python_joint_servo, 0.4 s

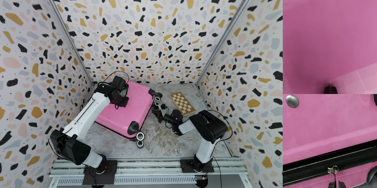R joints 24 111 29 72 -31 5, 348 -51 97, 55 82 -15, 80 -57 -17, 6. L joints -22 92 94 -69 -2 -1, 338 172 234, 37 -14 -92, -36 -93 0, 0. Camera -58 62 802, 64 -2 -77, -1 -100 1
right.servo_j([0.424, 1.933, 0.503, 1.254, -0.541, 0.089])
right.gripper.move(0.006)
left.servo_j([-0.388, 1.597, 1.639, -1.211, -0.028, -0.021])
left.gripper.move(0.000)

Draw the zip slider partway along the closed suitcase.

right.servo_j([0.570, 1.850, 0.405, 1.178, -0.662, -0.223])
right.gripper.move(0.000)
left.servo_j([-0.389, 1.622, 1.629, -1.232, -0.028, -0.023])
